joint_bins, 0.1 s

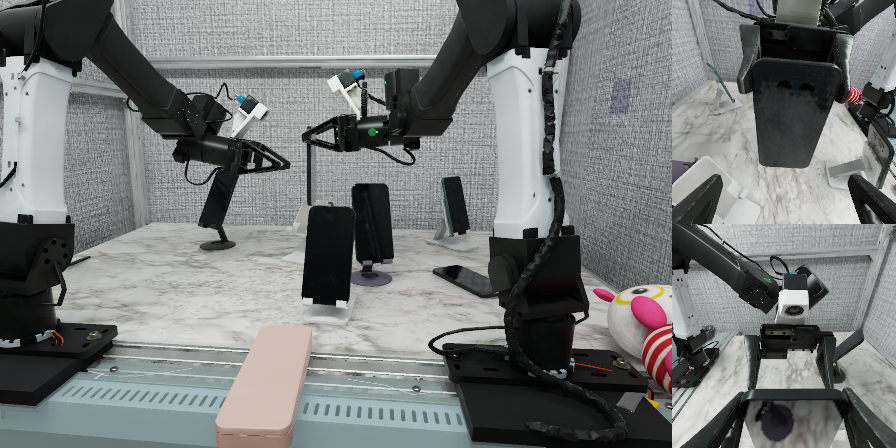R joints 21 101 66 23 -68 -10, 353 -1 264, 0 100 -9, 100 0 -2, 73. L joints -12 102 66 -8 73 38, 354 64 212, 1 -98 -20, -100 -2 8, 98. Camera -438 -124 276, 97 10 -22, 10 -100 0

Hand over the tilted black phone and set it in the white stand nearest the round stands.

128 128 128 128 128 128 162 128 128 128 127 128 129 255
